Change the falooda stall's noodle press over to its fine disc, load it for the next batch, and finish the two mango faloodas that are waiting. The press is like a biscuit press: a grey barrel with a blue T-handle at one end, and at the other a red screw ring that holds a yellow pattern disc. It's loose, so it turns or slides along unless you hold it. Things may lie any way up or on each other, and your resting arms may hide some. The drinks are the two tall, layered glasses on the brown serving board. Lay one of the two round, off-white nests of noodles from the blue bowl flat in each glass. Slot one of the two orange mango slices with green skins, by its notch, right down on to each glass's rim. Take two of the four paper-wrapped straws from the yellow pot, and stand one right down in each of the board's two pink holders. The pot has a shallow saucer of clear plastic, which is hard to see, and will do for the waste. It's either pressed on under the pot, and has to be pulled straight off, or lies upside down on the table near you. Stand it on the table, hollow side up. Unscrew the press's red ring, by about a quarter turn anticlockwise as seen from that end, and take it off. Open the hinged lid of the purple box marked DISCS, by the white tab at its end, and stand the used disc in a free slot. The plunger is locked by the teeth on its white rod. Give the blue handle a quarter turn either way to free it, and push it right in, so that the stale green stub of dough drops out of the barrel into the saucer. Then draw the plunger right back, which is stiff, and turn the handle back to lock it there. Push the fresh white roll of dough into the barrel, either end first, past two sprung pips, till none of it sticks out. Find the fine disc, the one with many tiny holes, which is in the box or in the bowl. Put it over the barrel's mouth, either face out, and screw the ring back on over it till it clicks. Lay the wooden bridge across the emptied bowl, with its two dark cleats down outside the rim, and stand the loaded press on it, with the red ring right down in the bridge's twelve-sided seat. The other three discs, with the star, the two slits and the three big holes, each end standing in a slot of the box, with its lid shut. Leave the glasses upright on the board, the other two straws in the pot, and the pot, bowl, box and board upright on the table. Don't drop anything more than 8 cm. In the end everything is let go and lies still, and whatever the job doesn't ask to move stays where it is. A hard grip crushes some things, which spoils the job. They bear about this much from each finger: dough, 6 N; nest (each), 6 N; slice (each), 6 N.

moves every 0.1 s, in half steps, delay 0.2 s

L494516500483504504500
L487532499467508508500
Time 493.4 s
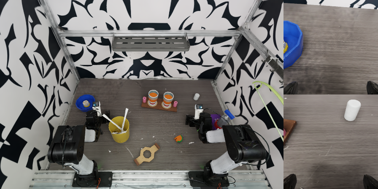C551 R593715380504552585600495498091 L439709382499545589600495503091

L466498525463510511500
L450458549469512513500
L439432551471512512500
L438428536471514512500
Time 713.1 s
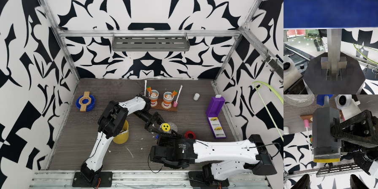C551 R536671331497547588402483506055 L536685336578507438562499578048

R498510521
R498510521
R499512519
R501514520
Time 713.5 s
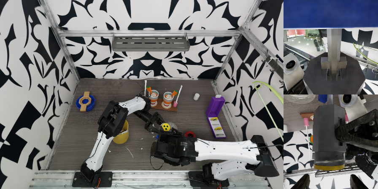C551 R537672334497546589401485505055 L536685336578507438562499578048

R502514516
R505516515497502503500
R503514510
R500514506
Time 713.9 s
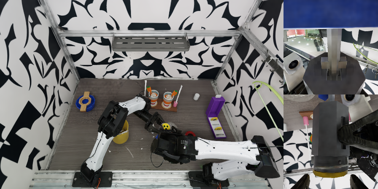C551 R538673337498545589401486505055 L536685336578507438562499578048

R499514504
R499514502
R501514503
R501514503
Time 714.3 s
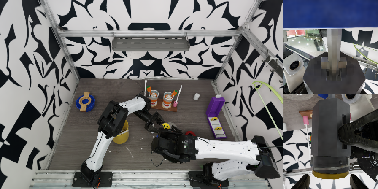C551 R538673337498544590401486505055 L536685336578507438562499578048

R499512502
R498508499
hold
hold
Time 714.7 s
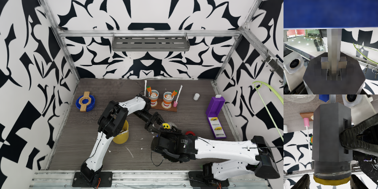C551 R538674338498546589401485506055 L536685336578507438562499578048

hold
hold
hold
R502498501502500501484
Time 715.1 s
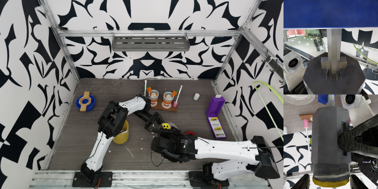C551 R538675337498546589401485505055 L536685336578507438562499578048

R502498501502500501484
R502498501501500498492
hold
hold
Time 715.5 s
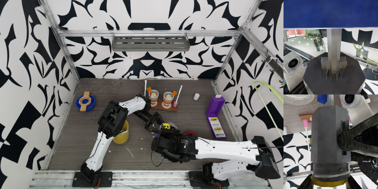C551 R538675337497546589401484505043 L537685336578507438562499578048

hold
R502500501501500498506
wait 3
R508486490494500498500
R515472480487500499500
R535438510480520524500
R550414542473540552500
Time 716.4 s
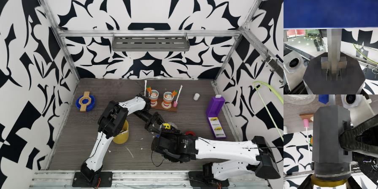C551 R538674337498547588401486505043 L537685336578507438562499578048

R576426563470558568500
R585456562469562572500
R587508546468560569500
R586536539467562566500
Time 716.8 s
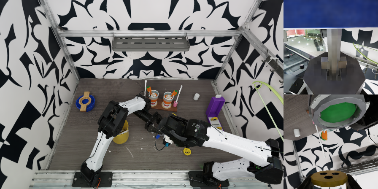C551 R548661346507556583411466530043 L537685336578507438562499578048

R581548530470562568500
R578552525474564569500
R575554517480566572500
R572550514483566573500
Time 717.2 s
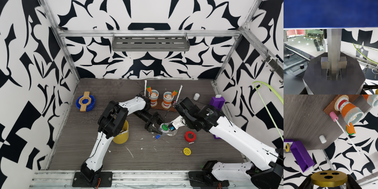C551 R567665355518570569442451565043 L537685336578507438562499578048

R567544510491568576500
R562536508495568576500
R559530504502568576500
R556526505507568574500
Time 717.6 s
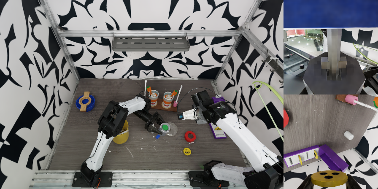C551 R585673357521582553488448585043 L537685336578507438562499578048

R553522502509568573500
R551518501514568572500
R551510503518568572500
R551506503524568570500
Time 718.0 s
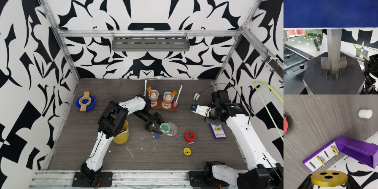C551 R601678355516588545539453579043 L537685336578507438562499578048

R553502506531568568500
R558504511536566566500
R563530508536566562500
R566554507533564558500
